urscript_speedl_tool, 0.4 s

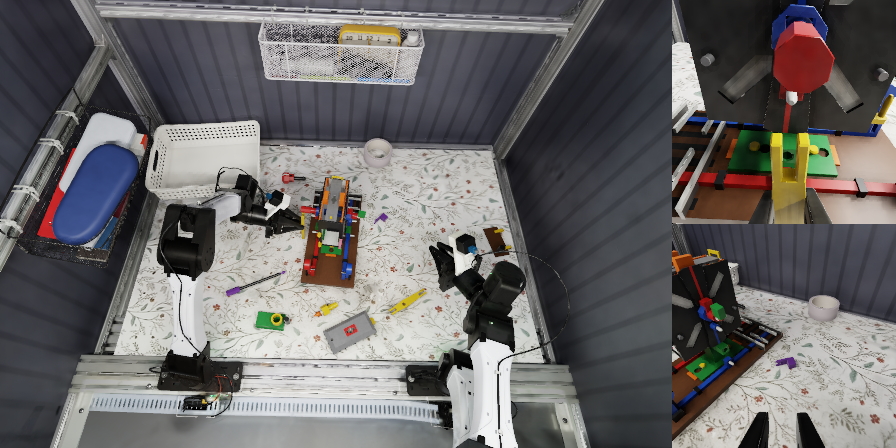R 255 780 366, -46 25 85, 88 1 47, 19. L -88 907 501, 98 18 -12, -11 -7 -99, 19. Camera 981, 1 88 48, 100 -2 0

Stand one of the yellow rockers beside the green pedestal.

speedl(in_tool([0.000, 0.000, 0.000, 0.00, 0.00, 0.00]), a=5) # right
rq_move(207) # right
speedl(in_tool([0.001, 0.001, 0.002, 0.01, 0.00, 0.00]), a=5) # left
rq_move(222) # left
